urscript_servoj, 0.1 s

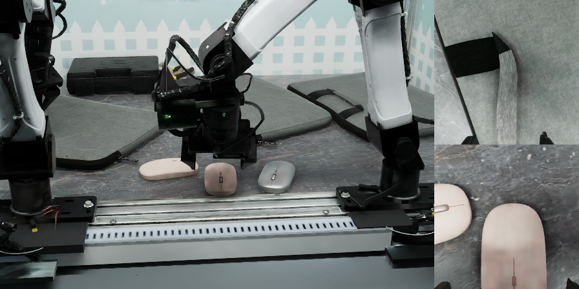R joints 93 103 63 -53 33 98, 78 -4 50, 55 -1 -84, -6 -100 -2, 78. L joints 1 70 45 -45 -14 -32, 255 357 93, 32 25 -91, 60 -80 -1, 45. Camera -865 74 502, 91 -7 -40, -8 -100 0
servoj([1.6192, 1.8027, 1.1012, -0.9172, 0.5838, 1.7046]) # right
rq_move(39) # right
servoj([0.0246, 1.2180, 0.7791, -0.7793, -0.2459, -0.5522]) # left
rq_move(130) # left

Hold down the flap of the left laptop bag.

servoj([1.6272, 1.7623, 1.0955, -1.0061, 0.6046, 1.7271]) # right
rq_move(131) # left
